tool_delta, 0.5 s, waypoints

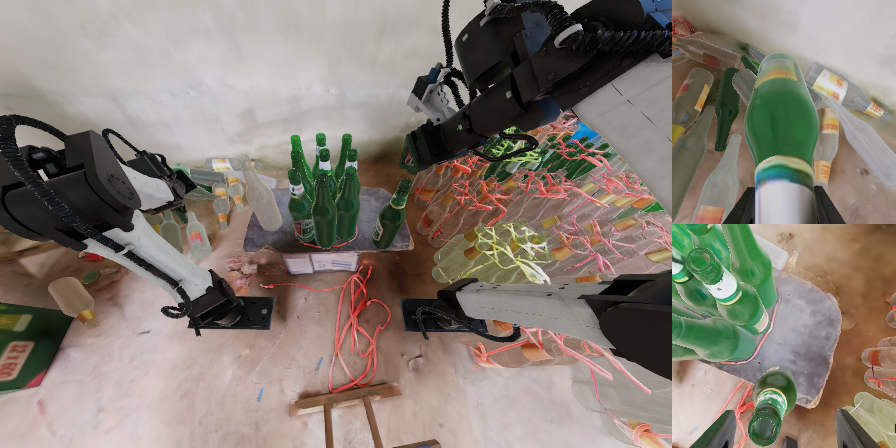R 167 249 332, -25 84 48, 91 3 42, 61. L -545 460 485, -50 47 73, 77 -14 62, 35. Camera 784, 0 83 56, 100 0 0

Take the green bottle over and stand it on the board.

R500500500500500500501 L575526427476506455465
